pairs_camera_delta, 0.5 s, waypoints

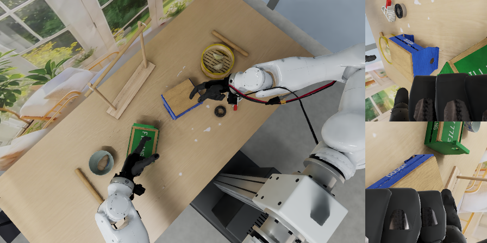R 71 -72 937, -78 63 -8, 32 28 -91, 76, tips -36 -111 181, -27 -213 186, 3 -140 115, 13 -136 104, 23 -130 90. L -104 127 884, 93 -29 23, -34 -46 82, 88, tips -68 99 180, -67 214 180, -9 137 114, 2 136 103, 13 133 91. Camera 1130, 1 -20 -98

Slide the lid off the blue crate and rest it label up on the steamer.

R: position x=+34 y=-33 z=+31 rotation rx=+10.2 ry=-1.1 rz=-9.8 grip=+7 thumb thumb_x=-3 thumb_y=+2 thumb_z=+0 index index_x=-3 index_y=-3 index_z=-1 ring ring_x=+0 ring_y=+0 ring_z=+0 little little_x=+0 little_y=+0 little_z=+0 | L: position x=-6 y=-4 z=+9 rotation rx=+1.1 ry=+8.7 rz=-11.7 grip=+1 thumb thumb_x=+1 thumb_y=+0 thumb_z=+0 index index_x=+1 index_y=+0 index_z=+0
